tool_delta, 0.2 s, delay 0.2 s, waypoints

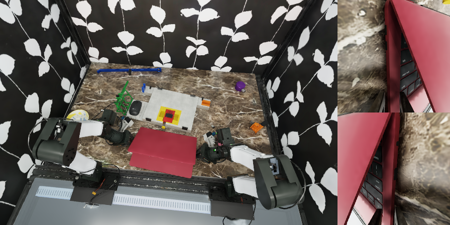R 145 888 319, -70 70 13, 69 71 -15, 16. L -160 889 382, 70 71 -1, 70 -70 -14, 17. Camera 909, 1 84 54, 100 -2 0

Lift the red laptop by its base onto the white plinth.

R501495506500500500499 L500504505500500500499
